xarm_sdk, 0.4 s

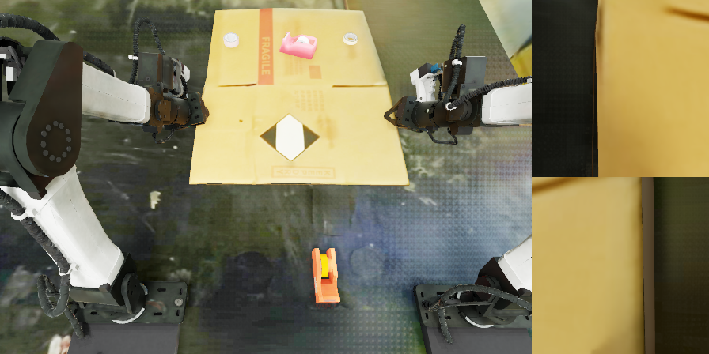R 437 -250 23, 56 32 -76, 4 -93 -36, 28. L 435 235 23, 58 -29 -76, 0 -93 36, 28. Camera -38 75 596, 46 -1 -89, 1 -100 2
right.set_servo_cartesian([436.9, -249.6, 23.4, -154.6, -32.4, -12.0])
right.set_gripper_position(250)
left.set_servo_cartesian([434.9, 234.6, 22.6, 154.7, -33.1, 14.5])
left.set_gripper_position(249)

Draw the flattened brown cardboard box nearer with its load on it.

right.set_servo_cartesian([354.0, -204.9, 29.4, -146.3, -27.1, -10.6])
right.set_gripper_position(235)
left.set_servo_cartesian([367.5, 196.9, 27.2, 149.6, -29.3, 9.5])
left.set_gripper_position(236)
